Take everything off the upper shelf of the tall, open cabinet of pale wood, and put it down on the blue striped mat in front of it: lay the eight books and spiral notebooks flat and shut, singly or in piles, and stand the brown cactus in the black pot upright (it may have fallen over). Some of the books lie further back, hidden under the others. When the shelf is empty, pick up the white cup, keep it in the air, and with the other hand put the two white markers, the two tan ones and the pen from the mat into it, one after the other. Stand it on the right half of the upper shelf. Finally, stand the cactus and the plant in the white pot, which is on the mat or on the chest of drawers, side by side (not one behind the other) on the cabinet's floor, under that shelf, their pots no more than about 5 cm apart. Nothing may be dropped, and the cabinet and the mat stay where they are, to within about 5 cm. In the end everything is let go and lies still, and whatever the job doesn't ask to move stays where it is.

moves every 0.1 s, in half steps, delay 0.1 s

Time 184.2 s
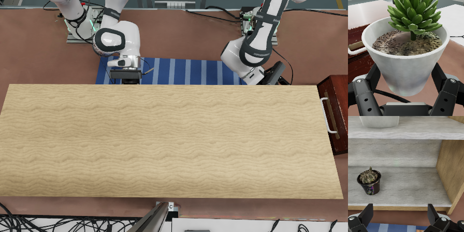C572 R449714325499549413400499501088e436639476 L614705331576529442439502421075e598597443

L340532522498540504490
L338538514498540504490
L336546504498540504490
L334550494498540504490
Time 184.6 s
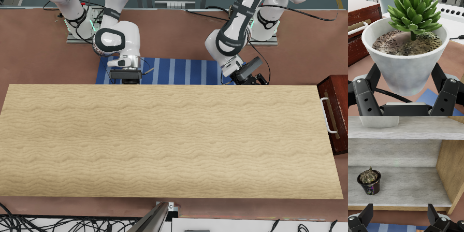C572 R449714325499549413400499501088e436639476 L588708334561529426423502437075e594598445

L330552482498540504490
L328554474498540504490
L326556466500540504490
L326556460500540504490
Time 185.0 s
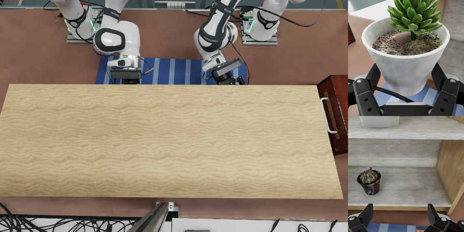C572 R449714325499549413400499501088e436639476 L562713333543529414410502456075e586601445

L327556454500540504490
L327556452500538504490
L327556448500538504490
L327558446500538504490
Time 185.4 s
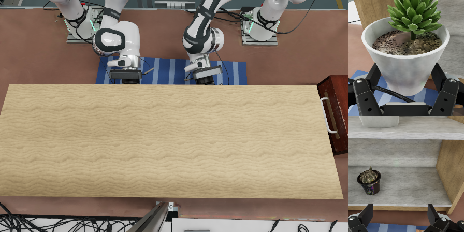C572 R449714325499549413400499501088e436639476 L535718327522529407403502477075e577608442

L345558430500534504490
L363558416502530506490
L401556393504522506490
L431552379504514506490
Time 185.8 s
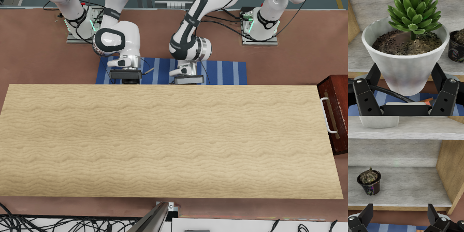C572 R450714325499549413400500501088e436639476 L512723319504527404400503496075e569618437

L461548372504508504490
L477544372504504504490
L483542376504504502490
L485538382
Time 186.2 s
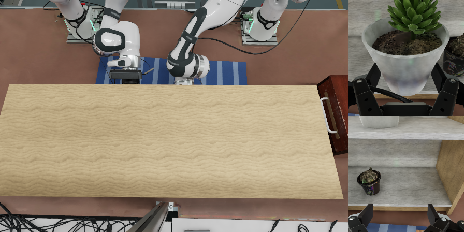C572 R449714325499548413400499501088e436639476 L507727301500528404400501500075e566629428

L485540406
L483544428
L484548458
L484550480
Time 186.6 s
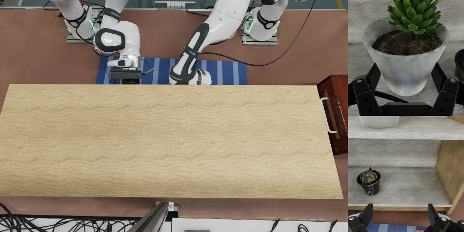C572 R449714325499548413400499501088e436639477 L507730288500527404400502501075e566638420

L486546492506500504490
L490542498506500504490
L494536498506500504490
L498534496506498504490
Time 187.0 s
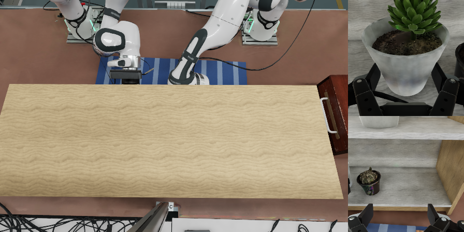C572 R449714325499548413400499501088e436639477 L505734286499527404400502502075e565642418

L500530496504498504490
L500526496504498504490
L500524496504498504490
L500520496504498506490
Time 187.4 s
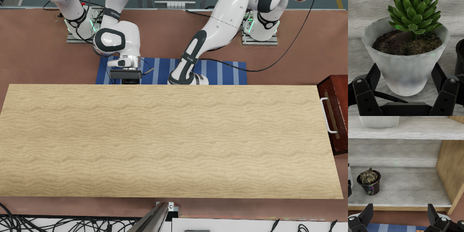C572 R449714325499548413400499501088e436639477 L505735286499527404400503502075e565644418

L500518496504498506490
L502518496504498506490
L502518498504498506490
L502516498504498504490
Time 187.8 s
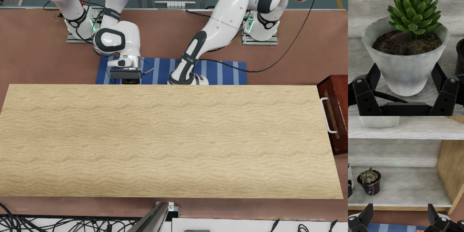C572 R450714325499548413400499501088e436639477 L505736286499528404400502502075e565644417

L500510500
L498504500
L500504502
L500504504
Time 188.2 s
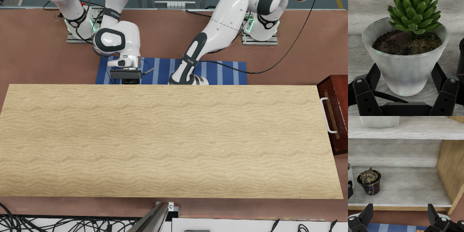C572 R450714325499548413400499501088e436639477 L505737286499529404400500501075e565645417

L500504504
L500504504
L500504504
L500504504
L500504504
L500504504
L500504504
L500504504502500500514
L500504504502500500514
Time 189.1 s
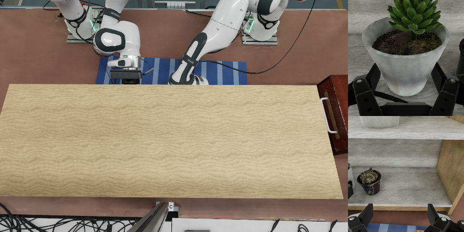C572 R450714325499548413400499501088e436639477 L505737286499529404400500501075e565645417

L500504504502500500514
L502500502500500498507
L504492496
L504486494
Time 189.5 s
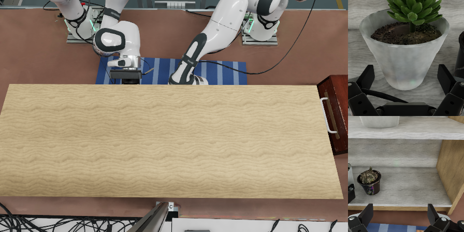C572 R450714325499548413400499501088e436639477 L505739287499531405400500501088e565646417

L504486494
L504486494
L504486494
L504488496
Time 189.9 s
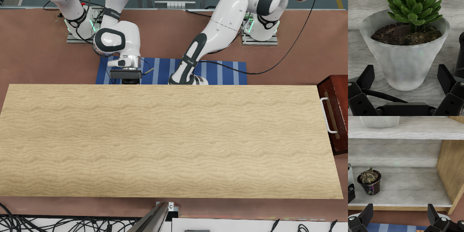C572 R450714325499548413400499501088e436639477 L505739286499530405400500501088e565646417

L502490498
L502490522
L501490544
L503486574
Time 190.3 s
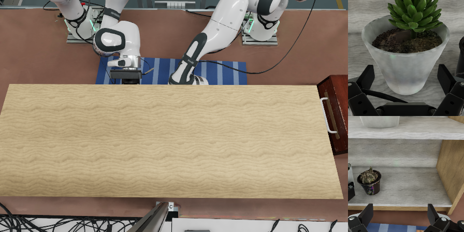C572 R450714325499548413400499501088e436639477 L505738286499529404400501501088e565645417

L503482600
L512468636
L520456660502500504500
L558438665512500504500
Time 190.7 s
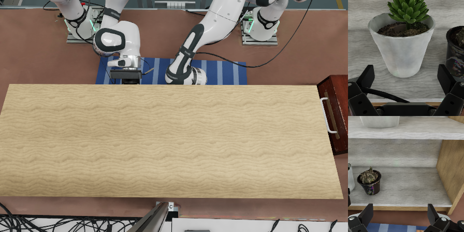C572 R450714325499548413400499501088e436639477 L504736297500529404400502501088e565637423

L592422659520502504500
L622412643526500504500
L638408630528500504500
L619424613528502504500
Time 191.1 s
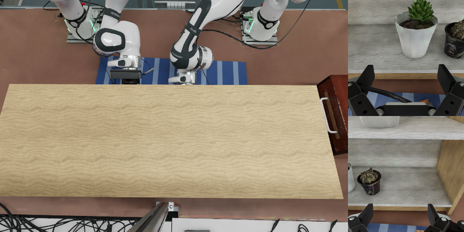C572 R450714325499548413400499501088e436639477 L513726316501536407400502500088e571619433

L599442597524504502500
L563468569516504502500
L537490546510504502500
L516506526506502500500
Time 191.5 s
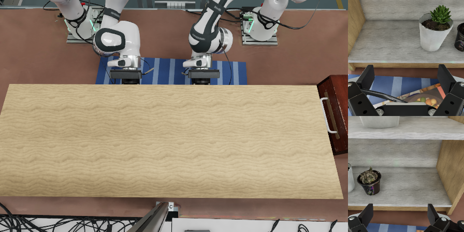C572 R450714325499548413400499501088e436639477 L526716328500545411400500500088e585603441

L506512516
L500510510
L498508508
L498506506
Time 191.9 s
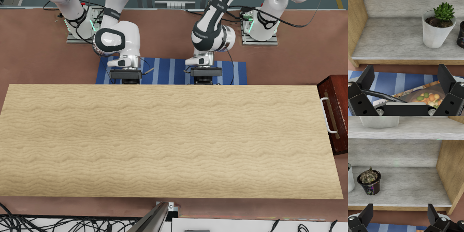C572 R449714325499548413400499501088e436639477 L528716329500546411400501500088e587602442

L498504504
hold
hold
hold
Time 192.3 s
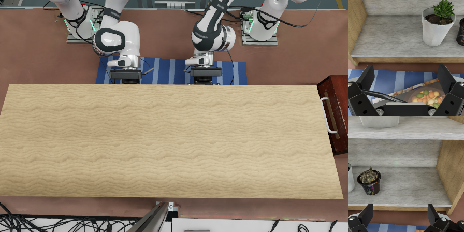C572 R449714325499548413400499501088e436639477 L527717330500547412400501500088e587602442

hold
hold
hold
hold
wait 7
